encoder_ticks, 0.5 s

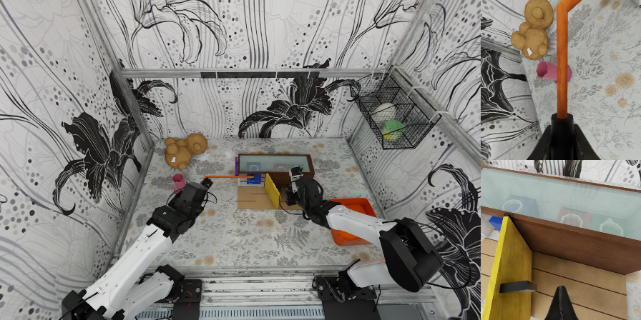R joints 30 80 37 6 14 11, 352 -147 123, 80 18 -58, 22 -98 0, 0. L joints -31 54 49 -48 -31 19, 256 258 210, 72 20 -67, -37 -70 -61, 17. Camera -146 69 908, 64 -1 -77, -2 -100 0
2394,2958,2470,2117,2208,2171,0,1693,2662,2610,1498,1691,2269,17

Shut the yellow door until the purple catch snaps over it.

2395,2985,2443,2173,2211,2168,0,1788,2684,2726,1527,1648,2541,0
